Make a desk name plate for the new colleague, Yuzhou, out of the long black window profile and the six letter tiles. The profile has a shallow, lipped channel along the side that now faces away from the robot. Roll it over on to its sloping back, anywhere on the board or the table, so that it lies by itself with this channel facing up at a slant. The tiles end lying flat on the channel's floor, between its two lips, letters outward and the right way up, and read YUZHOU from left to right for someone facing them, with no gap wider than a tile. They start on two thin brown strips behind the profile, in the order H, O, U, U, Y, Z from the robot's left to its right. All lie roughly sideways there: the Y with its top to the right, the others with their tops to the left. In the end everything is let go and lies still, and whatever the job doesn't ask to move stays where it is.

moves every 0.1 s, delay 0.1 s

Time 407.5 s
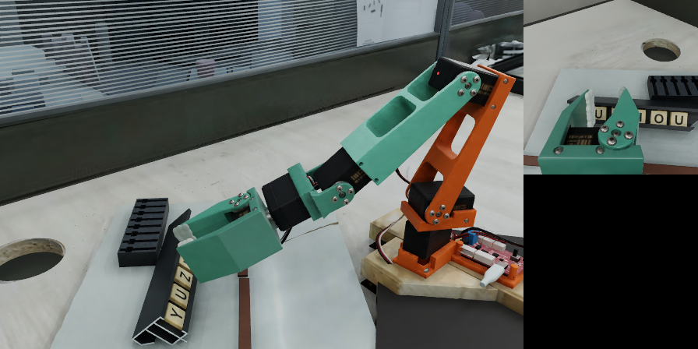C526 R484561337412545486513495401021

R496503501500501499500
R495503501
R494503502500502500500
R493504502
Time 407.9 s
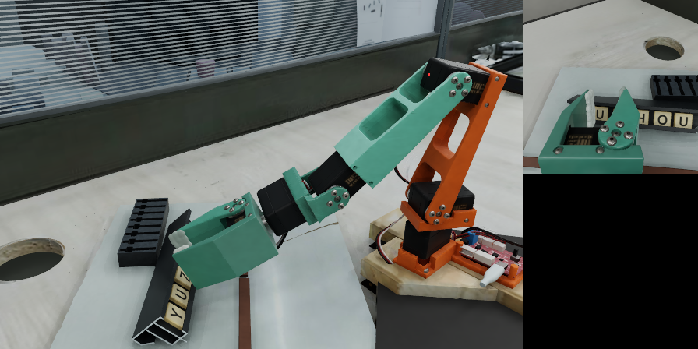C526 R483562337412546486513495401021

R495504501
R498503501
R499502501
hold
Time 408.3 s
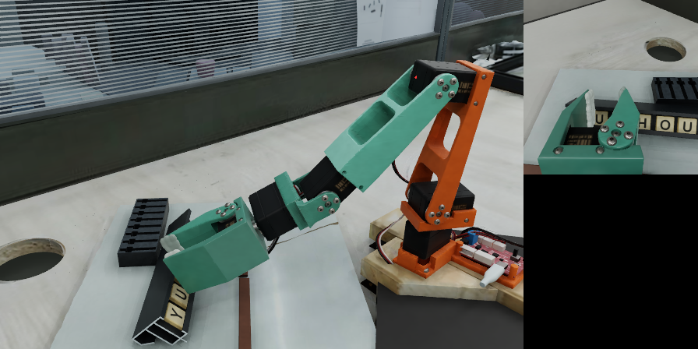C526 R481563336412546486513495401021

hold
hold
hold
hold
hold
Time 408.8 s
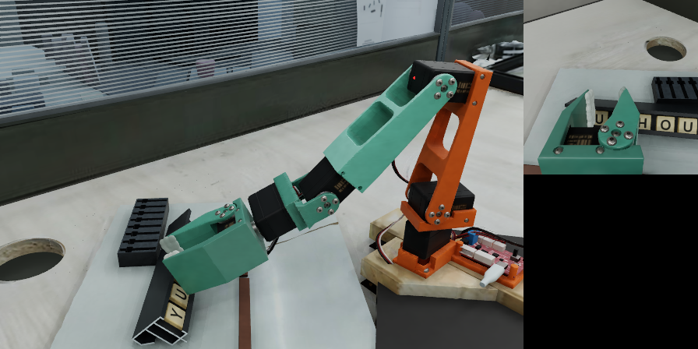C526 R481563336412546486513495401021

hold
R500491501501501494500
R500482502502501488500
R495483502502502488500
R491493503503502487500
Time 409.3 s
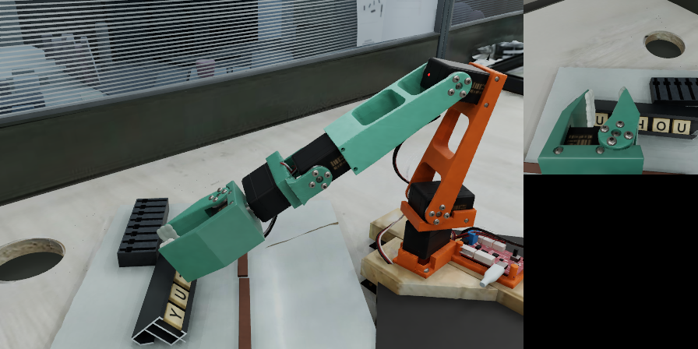C526 R480558337419557488511495401021

R489502505503503485500
R488506505503503484500
R488507504503502485506
R491507504502502487506
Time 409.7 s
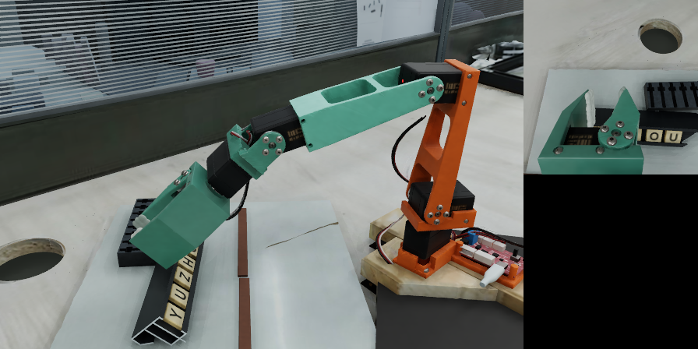C526 R475559338432573493506497400023

R493506504502502489500
R496504502501501493500
R497503502501501494500
R497503503501501492500
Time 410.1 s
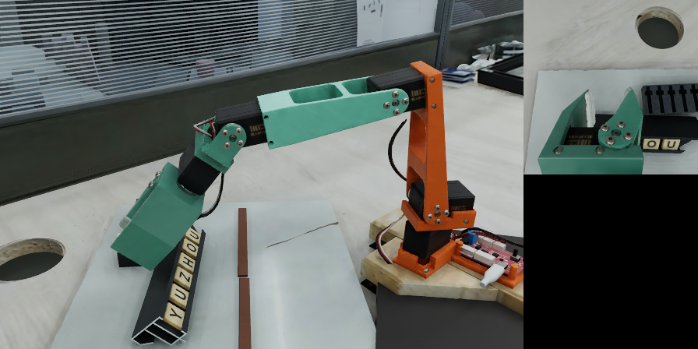C526 R472560339440580496504497400027

R495504503501501492500
R495505502501501491500
R497504502501501493500
R499502502
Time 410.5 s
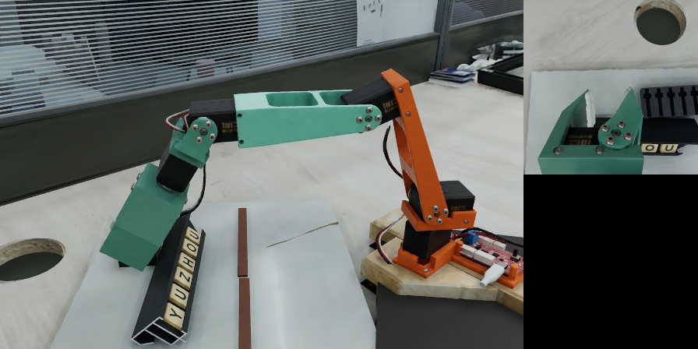C526 R470561340448586497502498400027

R501501502
hold
R501501501
hold
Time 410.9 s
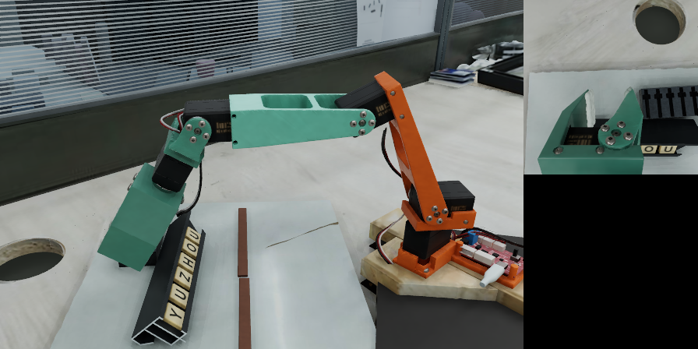C526 R470562340449586498501498400027

hold
hold
R500506499
R500511498500499498500
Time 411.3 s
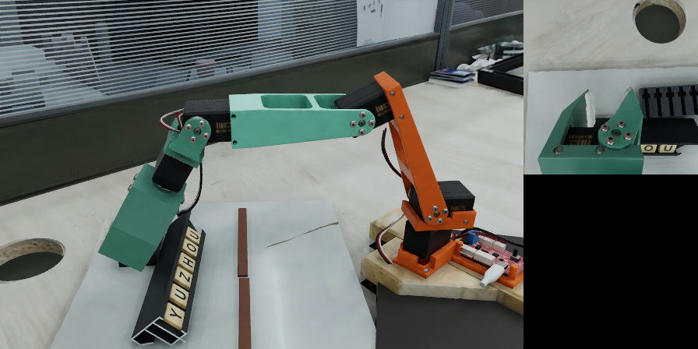C526 R470563340451587498501498400027

R500513498
R499507498
R501505498
R502507498
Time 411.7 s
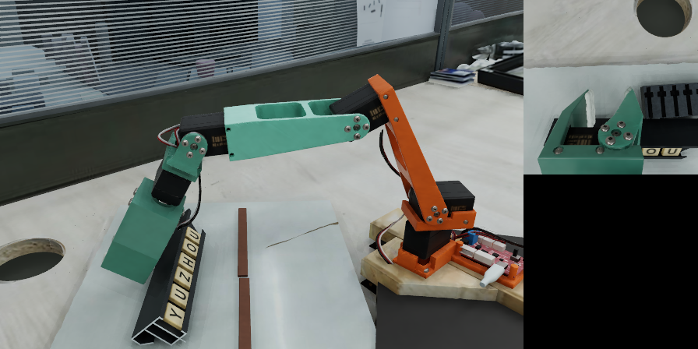C526 R471567340452588498501498400027

R502505498500500500500
R502501498
R504500498
R505500499
